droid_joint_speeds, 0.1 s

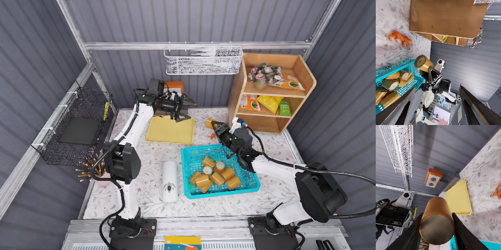R joints 30 86 43 34 2 71, 400 -74 226, 87 47 -15, 3 -35 -94, 50. L joints -14 115 116 -49 64 -53, 422 41 317, 8 -94 -34, 16 -32 93, 79. Camera -123 60 873, 63 0 -77, -2 -100 -1

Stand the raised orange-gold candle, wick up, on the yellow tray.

[-0.01, 0.08, -0.07, 0.39, -0.04, 0.04, 0.92, -0.09, 0.03, -0.06, 0.24, -0.01, -0.36, 0.13]
